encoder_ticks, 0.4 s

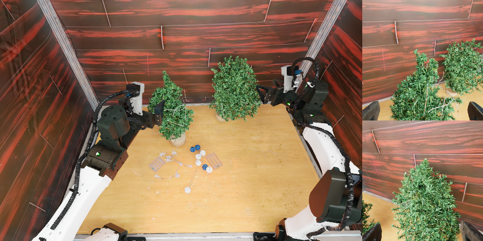R joints -6 91 80 4 -38 1, 492 -288 369, 88 47 -9, 46 -88 -9, 90. L joints -22 63 71 -9 -2 0, 353 159 435, 94 -35 -4, -35 -94 -1, 91. Camera -122 47 879, 65 1 -76, -1 -100 -3
1983,3080,2959,2098,1614,2063,90,1802,2768,2858,1941,2022,2043,91

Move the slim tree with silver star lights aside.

1972,3069,2993,2096,1598,2040,91,1801,2768,2859,1940,2024,2045,91
